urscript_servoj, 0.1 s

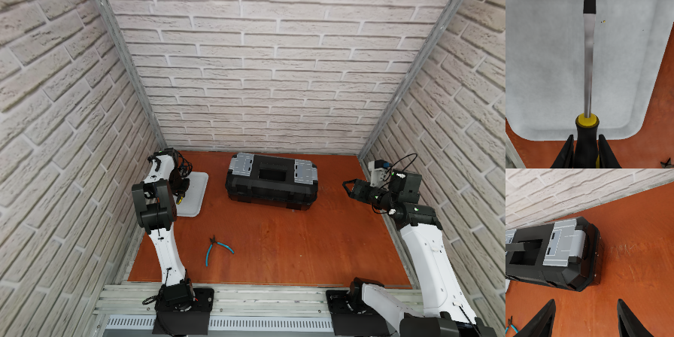R joints -8 60 63 -41 -23 12, 319 -287 290, 77 27 -58, 2 -91 -40, 58. L joints 14 125 105 -71 0 16, 403 402 77, -4 0 -100, -4 -100 0, 22. Camera -104 79 884, 64 -1 -77, 1 -100 2
servoj([-0.1433, 1.0496, 1.1023, -0.7173, -0.3970, 0.2177]) # right
rq_move(95) # right
servoj([0.2382, 2.1792, 1.8282, -1.2451, -0.0070, 0.2792]) # left
rq_move(195) # left

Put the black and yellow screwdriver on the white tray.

rq_move(97) # right
servoj([0.2646, 2.2353, 1.8396, -1.1758, -0.0009, 0.3307]) # left
rq_move(255) # left
